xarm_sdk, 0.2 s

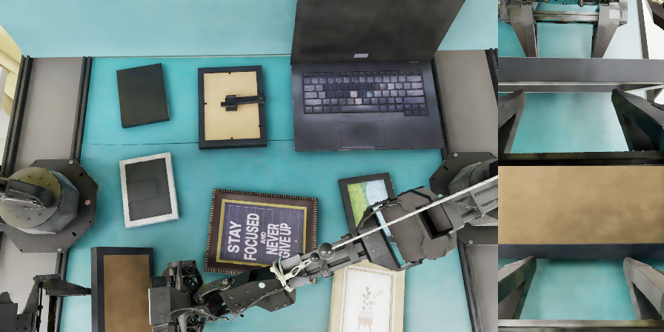R -207 220 16, -10 76 -64, 99 12 -1, 65. L -218 312 117, 6 -91 -42, -99 -9 6, 65. Camera -161 32 830, 29 0 -96, -2 -100 0
right.set_servo_cartesian([-206.9, 219.5, 16.2, -179.0, -50.1, 96.0])
right.set_gripper_position(850)
left.set_servo_cartesian([-217.7, 312.1, 117.2, 171.7, -65.0, -77.3])
left.set_gripper_position(850)

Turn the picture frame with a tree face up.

right.set_servo_cartesian([-213.9, 256.6, 31.2, -178.7, -57.7, 96.4])
left.set_servo_cartesian([-220.7, 331.9, 121.4, 178.1, -65.1, -80.5])
